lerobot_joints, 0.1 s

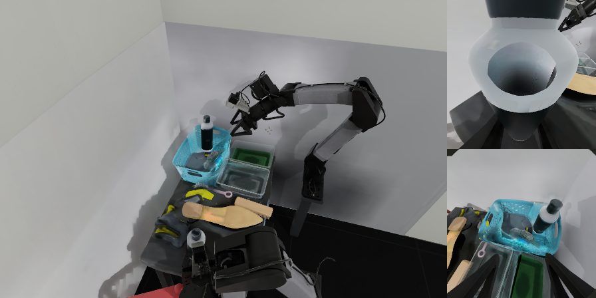R joints -16 68 49 -26 -25 -17, 342 -259 180, 73 24 -64, 24 -97 -8, 75. L joints 19 120 28 72 78 23, 337 188 58, 50 -86 -9, -86 -50 -4, 46. Camera 156 517 821, 20 -70 -69, -96 -28 0
{"right_j1.pos": -16.1, "right_j2.pos": 67.7, "right_j3.pos": 49.2, "right_j4.pos": -25.7, "right_j5.pos": -25.1, "right_j6.pos": -17.5, "right_grip.pos": 82, "left_j1.pos": 19.4, "left_j2.pos": 120.1, "left_j3.pos": 27.6, "left_j4.pos": 71.9, "left_j5.pos": 77.8, "left_j6.pos": 22.7, "left_grip.pos": 50}

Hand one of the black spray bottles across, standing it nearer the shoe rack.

{"right_j1.pos": -16.5, "right_j2.pos": 75.3, "right_j3.pos": 48.9, "right_j4.pos": -20.6, "right_j5.pos": -19.4, "right_j6.pos": -13.4, "right_grip.pos": 83, "left_j1.pos": 20.2, "left_j2.pos": 120.6, "left_j3.pos": 25.4, "left_j4.pos": 69.1, "left_j5.pos": 78.7, "left_j6.pos": 23.3, "left_grip.pos": 3}
